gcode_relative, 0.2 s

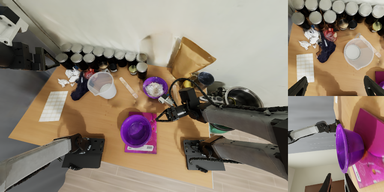R 127 -69 100, -33 93 -17, 5 -16 -99, 23. L 277 351 325, 51 1 -86, -3 -100 -3, 93. Camera 57 -2 572, 38 1 -92, 2 -100 0

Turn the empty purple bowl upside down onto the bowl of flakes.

T1 G91 G1 X0.2 Y0.0 Z-0.1 A0.0 B0.1 C0.4 S22.5
